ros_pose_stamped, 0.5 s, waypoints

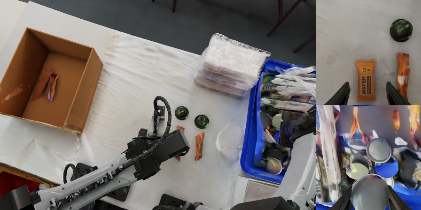R 354 -362 112, 23 -29 -93, -97 -16 -18, 51. L 208 27 70, 40 6 -91, 16 -99 1, 56. Camera 150 3 775, 21 7 -97, 33 -95 0
right_pose: {position: {x: 0.3538, y: -0.3617, z: 0.1118}, orientation: {x: 0.741, y: -0.645, z: 0.183, w: 0.035}}
right_gripper: {position: 0.0514}
left_pose: {position: {x: 0.2079, y: 0.0274, z: 0.0701}, orientation: {x: -0.975, y: -0.080, z: -0.208, w: 0.013}}
left_gripper: {position: 0.0559}

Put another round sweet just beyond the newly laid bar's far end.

right_pose: {position: {x: 0.3555, y: -0.3619, z: 0.1171}, orientation: {x: 0.740, y: -0.645, z: 0.188, w: 0.033}}
right_gripper: {position: 0.0464}
left_pose: {position: {x: 0.2083, y: 0.0298, z: 0.0704}, orientation: {x: -0.974, y: -0.083, z: -0.212, w: 0.019}}
left_gripper: {position: 0.0562}
